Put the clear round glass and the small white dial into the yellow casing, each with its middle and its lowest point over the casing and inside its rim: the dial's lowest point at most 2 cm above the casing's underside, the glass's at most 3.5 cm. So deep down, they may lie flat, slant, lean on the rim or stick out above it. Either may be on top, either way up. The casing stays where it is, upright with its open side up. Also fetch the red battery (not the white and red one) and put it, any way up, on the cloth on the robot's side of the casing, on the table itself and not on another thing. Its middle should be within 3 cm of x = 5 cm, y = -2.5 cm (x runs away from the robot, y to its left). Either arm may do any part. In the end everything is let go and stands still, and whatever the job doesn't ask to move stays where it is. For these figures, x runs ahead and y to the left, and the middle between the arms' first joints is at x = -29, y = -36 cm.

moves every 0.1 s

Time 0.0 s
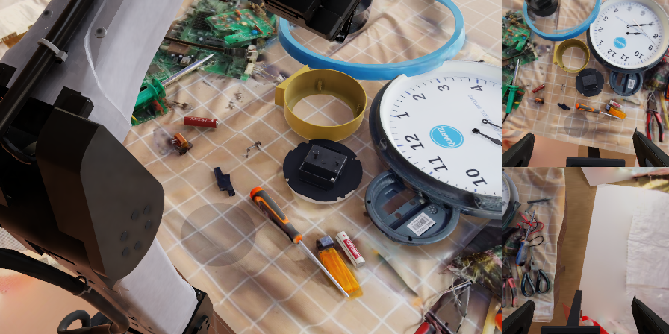C551 R619596285533587537575500434092 L514597377529588538578501438092

L497510499499501501460
L494521497498501502460
L491531495498502502460
L488532493499503501474
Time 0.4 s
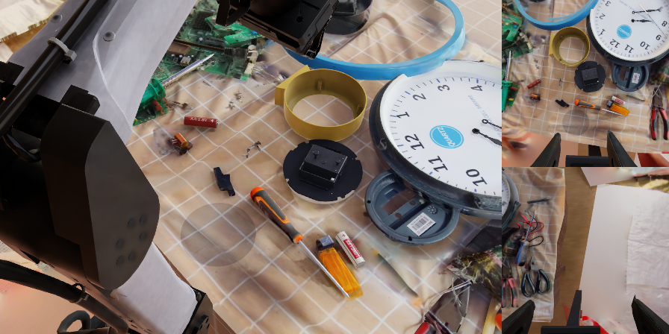C551 R619596285533587537575500434092 L512606376526591533578500437035

L487533492499504501486
L492520494500504500500
L493522495500504501500
L492526495500504500500
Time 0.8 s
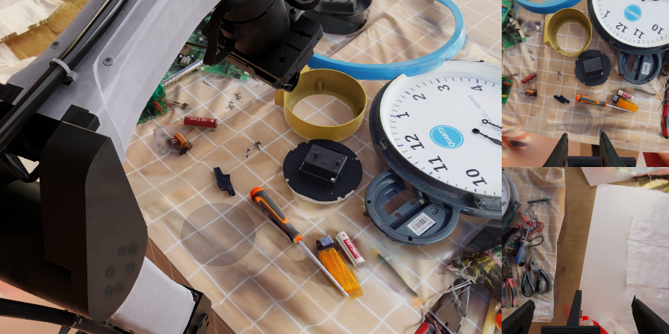C551 R619596285533587537575500434092 L509617374524592530576501435028

L489534493498504501500
L492523494499504500500
L493523495500504500500
L492527496500504500500
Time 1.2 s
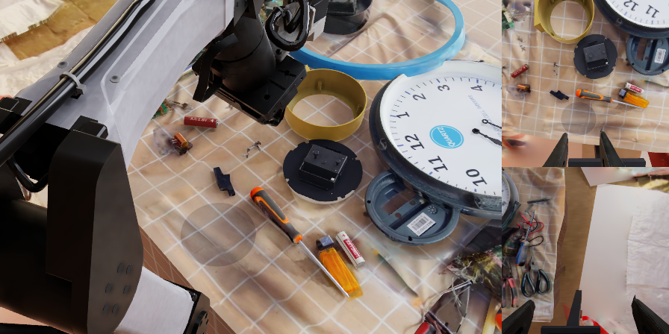C551 R619596285533587537575500434092 L505628372522594526575500434028

L490534493499504501500
L493525495499504501500
L493524495499504500500
L492527497500504500500
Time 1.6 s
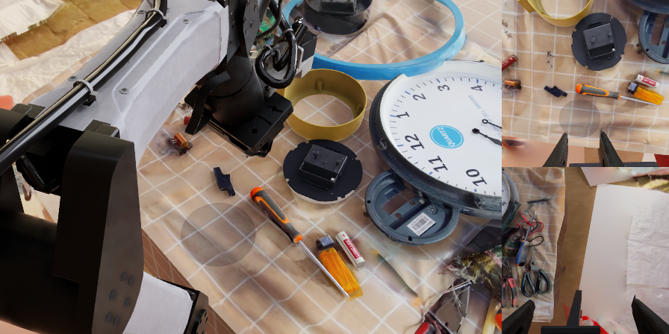C551 R619596285533587537575500434092 L502639370520595522573500432028

L490535494498505501500
L493525495499504501500
L495525496499504500500
L495528498500504500500
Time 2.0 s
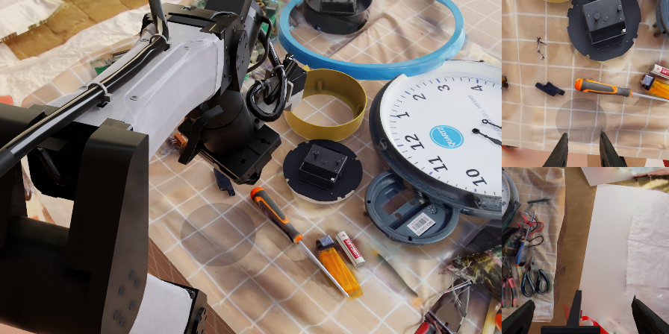C551 R619596285533587537575500434092 L499648369519596520572500430028

L494531496498503500500
L496524496498503500500
L498520498
L500517500
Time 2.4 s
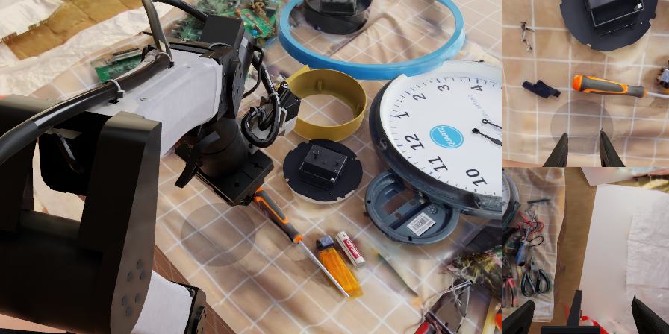C551 R619596285533587537575500434092 L497658368518597518570500429028

L500516500
L501514499
L501511500
L501509500
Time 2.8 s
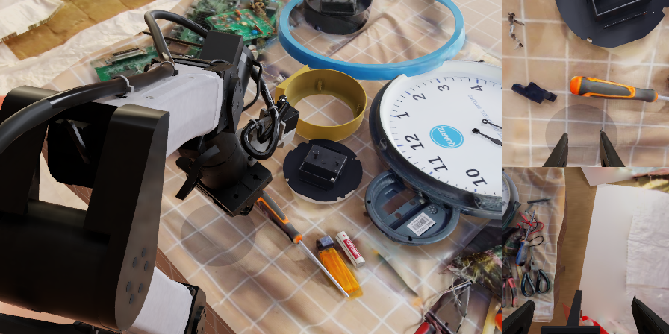C551 R619596285533587537575500434092 L497663367518597518570500429028

L501509500
L501509500
L500509500
L501505500
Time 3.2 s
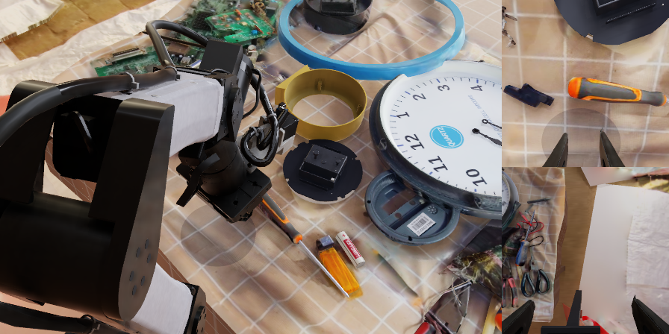C551 R619596285533587537575500434092 L497666367518597518570500428028

L501503500
hold
hold
hold
hold
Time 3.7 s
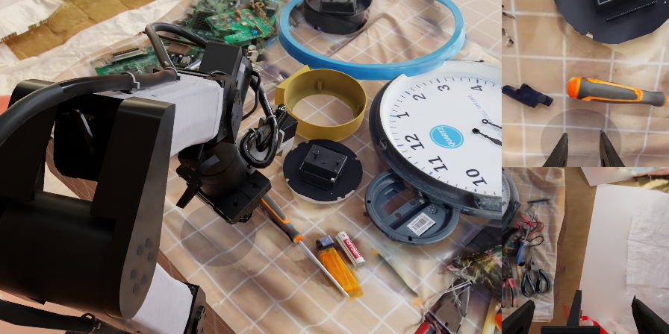C551 R619596285533587537575500434092 L497666367518597518570500428028

hold
hold
hold
hold
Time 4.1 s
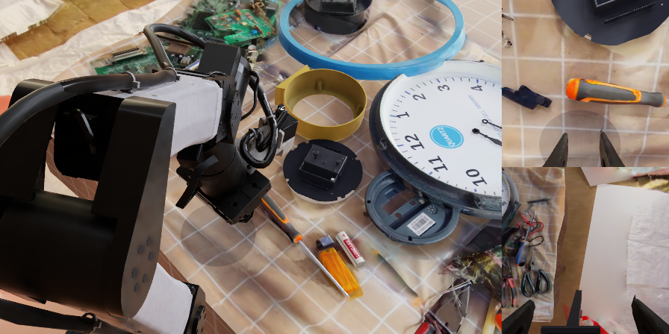C551 R619596285533587537575500434092 L497666367519597518569499428028

hold
L498506499
L495512497
L495515496
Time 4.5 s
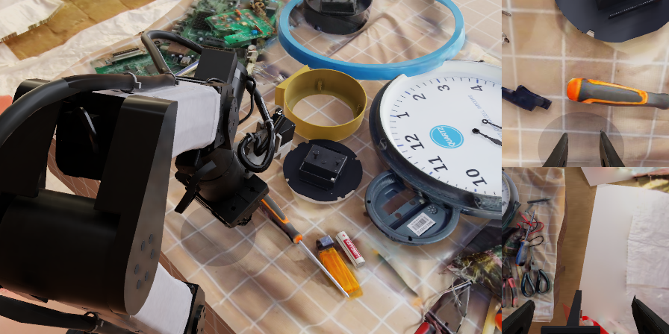C551 R619596285533587537575500434092 L497668367519596518570500428028

L497515497
L496512498
L493510496
L485510490
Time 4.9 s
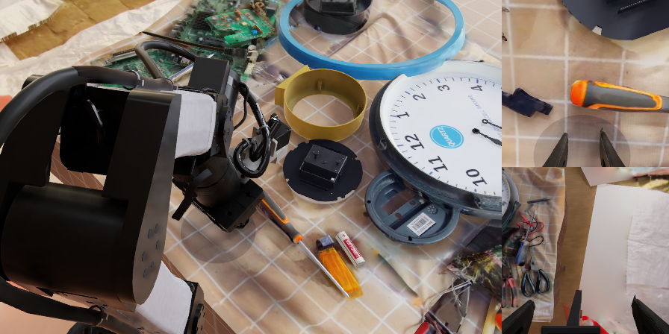C551 R619596285533587537575500434092 L496671368522595521570499428028

L478509485497500502500
L480509484496501504500
L480509483496501505500
L479509482496501504500
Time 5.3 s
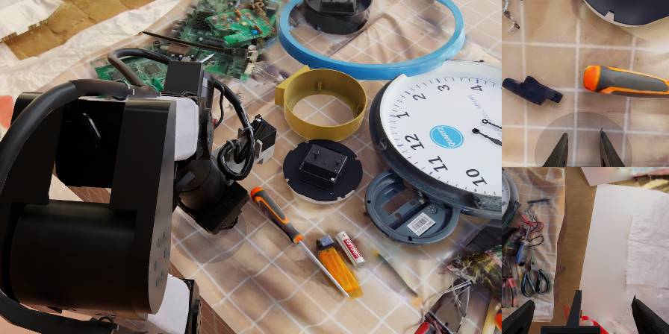C551 R619596285533587537575500434092 L491671368524595522570500428028

L478509481495500504500
L484509483495501504500
L487509484495501504500
L487509483495500504500
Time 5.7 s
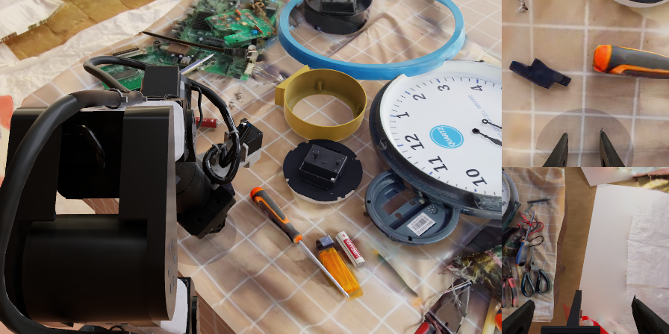C551 R619596285533587537575500434092 L488671367524594523569500428028

L485509483495500505500
L485509483495500505500
L485509483494500504500
L486509483494500504500
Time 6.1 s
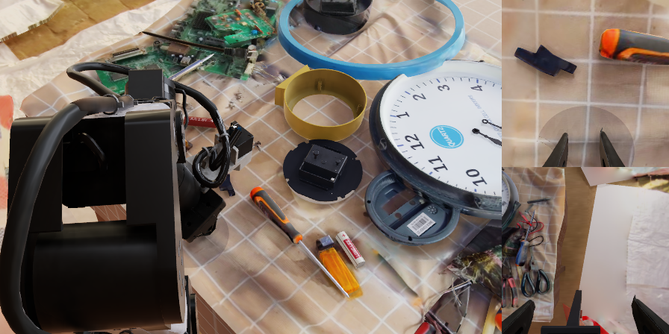C551 R619596285533587537575500434092 L485671366524594523569500428028

L489509484494500504500
L492509485494500505500
L493508486494499505500
L493508486494499504500
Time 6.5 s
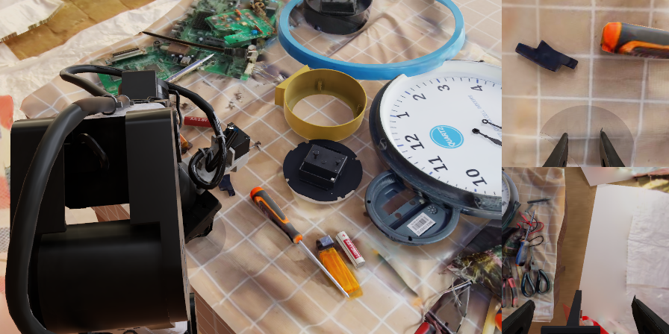C551 R619596285533587537575500434092 L484671365524594523568500427028

L493508486494499504500
L493508486494499504500
L494508486494498505500
L494508486494498505500
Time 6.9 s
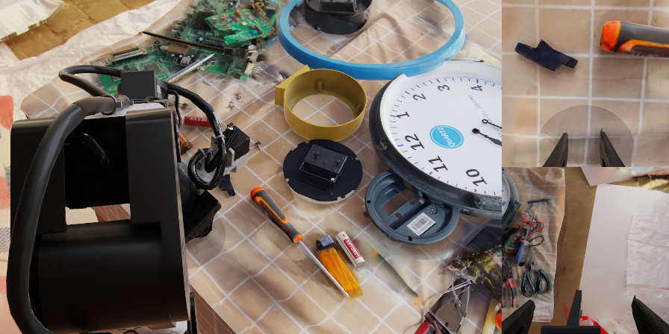C551 R619596285533587537575500434092 L484671365524594523568500427028

L492509484494498504500
L490508482494498505500
L493502489494498504500
L497495497494499504500
L497488499495499504500
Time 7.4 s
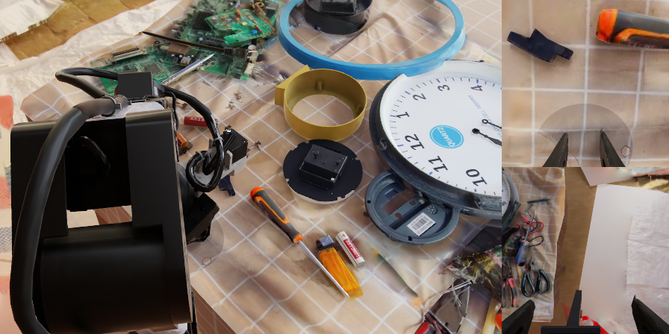C551 R619596285533587537575500434092 L483671362524595519569497427028

L495481502498498504500
L489480499500498505500
L482479498502499506500
L477484493502499507500
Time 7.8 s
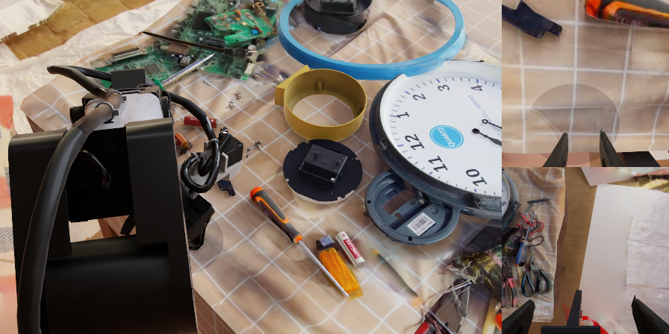C551 R619596285533587537575500434092 L481668357522597512570493429028

L474488493502501508500
L480490497503502507500
L482492496502503506500
L484492494501503506500
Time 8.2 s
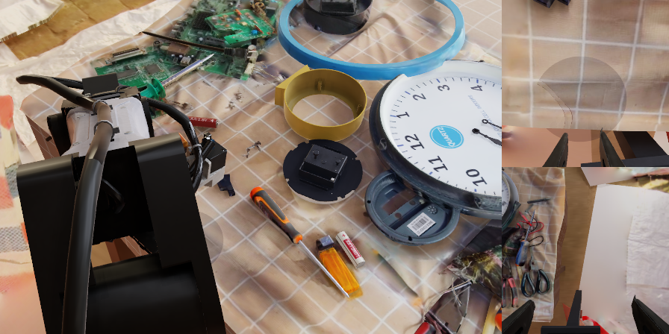C551 R619596285533587537575500434092 L476667355519597512571495430028

L484493493500503506500
L485493495501502506500
L488494497501502505500
L490496498501502505500
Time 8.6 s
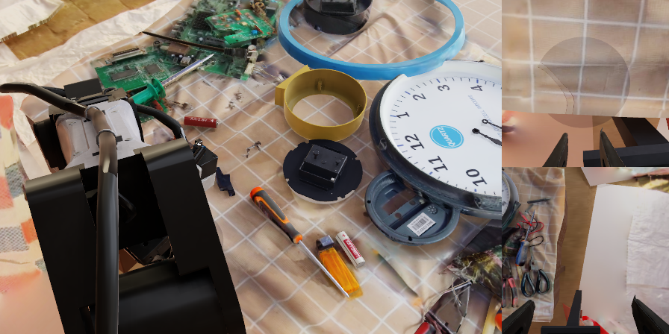C551 R619596285533587537575500434092 L473666352516598511570496429028

L491499498500502504500
L491501496500501504500
L492503494499501504500
L493504494499501503500
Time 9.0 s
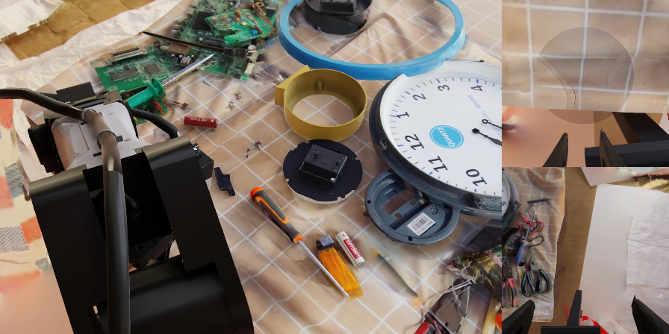C551 R619596285533587537575500434092 L471667351515598511570497428028

L494502497500501503500
L495500499500501503500
L497499499
L497499499
